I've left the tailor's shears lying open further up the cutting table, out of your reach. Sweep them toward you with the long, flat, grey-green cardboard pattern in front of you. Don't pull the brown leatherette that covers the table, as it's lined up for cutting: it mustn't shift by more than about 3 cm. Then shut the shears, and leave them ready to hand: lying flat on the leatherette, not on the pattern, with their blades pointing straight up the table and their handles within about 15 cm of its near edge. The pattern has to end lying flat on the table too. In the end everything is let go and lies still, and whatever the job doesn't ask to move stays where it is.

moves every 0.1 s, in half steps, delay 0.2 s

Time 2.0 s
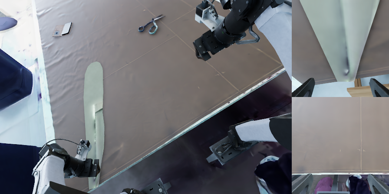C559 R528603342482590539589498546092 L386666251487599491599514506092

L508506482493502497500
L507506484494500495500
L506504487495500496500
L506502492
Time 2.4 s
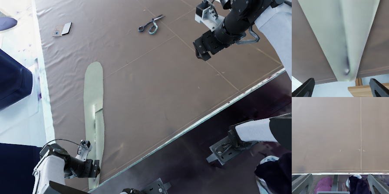C559 R528603342482590539589498546092 L386666250487599489599514505092

L506500496
L506500496
L506500496
L506500496
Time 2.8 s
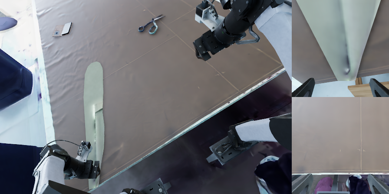C559 R528603342482590539589498546092 L386667249487598488599513504092

L506500496
L506500496
L505500498
L504498500
L503498499
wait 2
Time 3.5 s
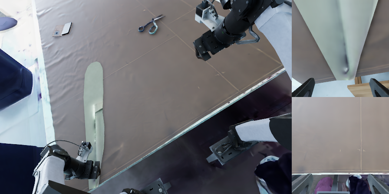C559 R528603342482590539589498546092 L387667249489599487599512504092

hold
L499502502
L499506502499500497500
L497518501498500495500
L497528501497500492500
L496534500495500491500
L492532503497500492500
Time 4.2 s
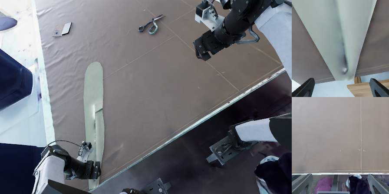C559 R528603342482590539589498546092 L387668248491599486599510504092

L489528506498500495500
L483524508499502497500
L480520511
L477516512501502503500
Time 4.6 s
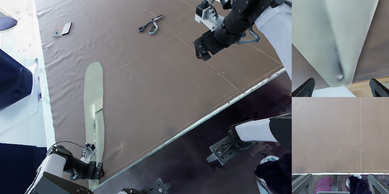C559 R528603342482590539589498546092 L389673247498598482600503504092

L475514513503500503500
L475516513
L475514513503500503500
L476514513
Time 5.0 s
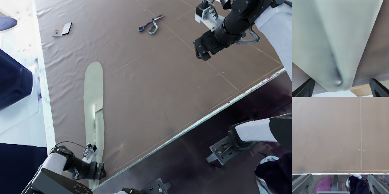C559 R528603342482590539589498546092 L389676246501598480600500504092

L476514513
L481514513
L481514513
L481514513
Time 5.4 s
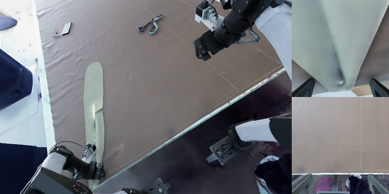C559 R528603342482590539589498546092 L389676246500598479600500504092

L481514513
L483514514
L483514514
L483514514
L483514512505500504500
L483514514505502509500
L483514512505502509460
L483514512503502508460
L489514510505502504460
L490514513505500504460
L490514513505502504460
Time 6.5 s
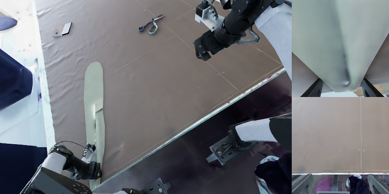C559 R528603342482590539589498546092 L388676246498598479600502504065

L490512513505500504460
L492510512
L492508512
L493500510505500502490
L497494507
L499484497
L502476486504500500490
L506472468
L508468453
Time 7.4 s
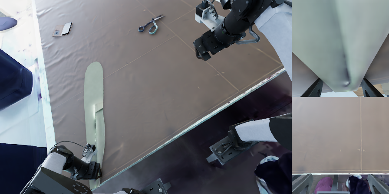C559 R528603342482590539589498546092 L388676246499598479600502504065

L514472440
L514476436
L512482435505504502490
L509488436505504504490
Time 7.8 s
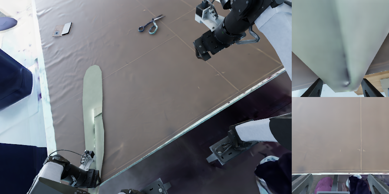C559 R528603342482590539589498546092 L389674237500598479600501505065

L504494443505506504490
L498498451504506506490
L491500465505508509490
L491502472503506508490
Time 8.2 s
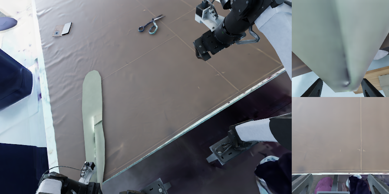C559 R528603342482590539589498546092 L393674226503598480600499507065

L488500483503506508490
L487498490503506508490
L489496495503506508490
L490496498501504507490
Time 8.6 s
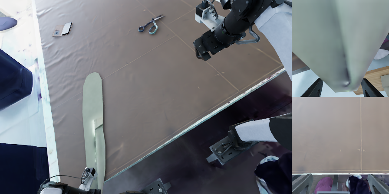C559 R528603342482590539589498546092 L393676221502598481600499506065

L490494498501502507490
L489494500502502505490
L491494500502502505490
L491494500502502505490
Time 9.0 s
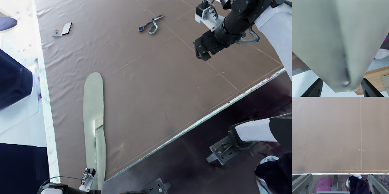C559 R528603342482590539589498546092 L393676221501598481600500505065

L491494500502502505490
L491496500502502505490
L492496503
L494496504
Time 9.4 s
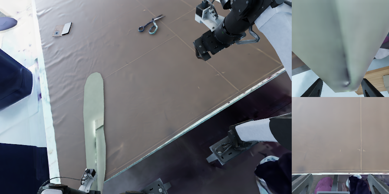C559 R528603342482590539589498546092 L393676220500598480600500504065

L496496505
L496498505
L496498505
L498500505
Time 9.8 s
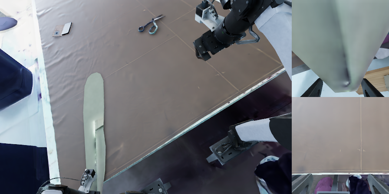C559 R528603342482590539589498546092 L392675220499598480600502504065

L498500505
L498500505
L498500504
L498500504
L498500504
L498500504
L498500504
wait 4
L499508502
L500516500
L500516500
L504514500
L504512500
L505512498
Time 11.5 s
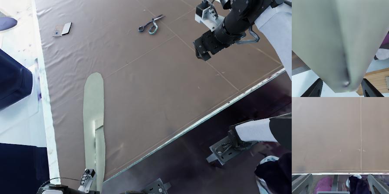C559 R528603342482590539589498546092 L391676220497598481600503503065

L507512499500498496526
L507510499500498496526
L508510497500498496522
L510510492496498494500
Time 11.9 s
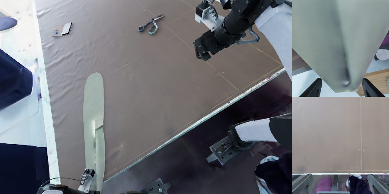C559 R528603342482590539589498546092 L391676220496598482600504503078

L511508490494498493500
L509506489494498495500
L507504490503496499500
L504504491509494500500
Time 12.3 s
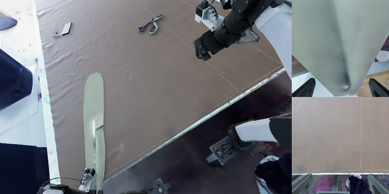C559 R528603342482590539589498546092 L391677221498599483600503503090

L501508494526488501500
L496510500538488504500
L497510507540490505500
L496508514537496506500
